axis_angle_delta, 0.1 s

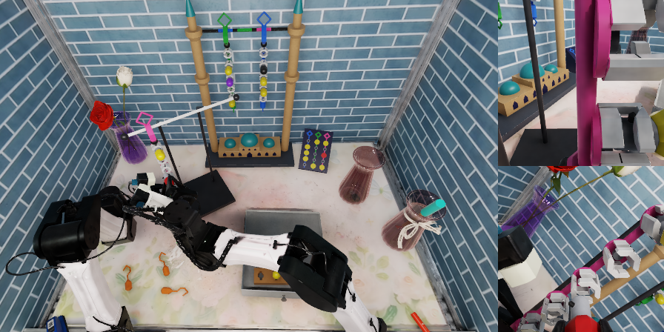R 350 201 268, 90 44 -2, 31 -62 72, 22. L 415 228 143, 48 -88 0, -88 -48 1, 20. Camera -89 -39 847, 65 3 -76, 1 -100 -3

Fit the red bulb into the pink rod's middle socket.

right position: 0.7 -0.5 0.1; rotation: 0.08 -0.02 -1.00 0.4; gripper: 1.2
left position: 0.0 0.0 0.0; gripper: 0.8
